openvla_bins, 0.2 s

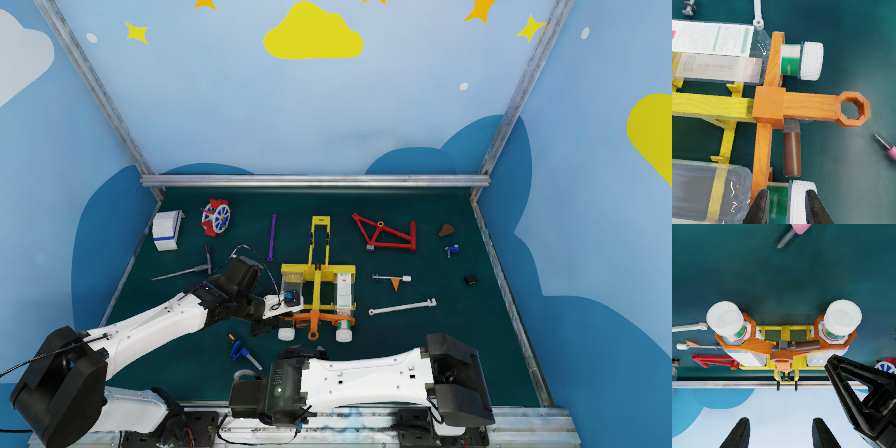R -60 276 703, 5 -9 99, -100 -5 4, 38. L -118 239 806, 67 41 62, 8 79 -61, 22. Camera 871, 0 -63 -78

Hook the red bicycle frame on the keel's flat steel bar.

123 112 111 127 116 134 108 128 127 127 128 128 128 59
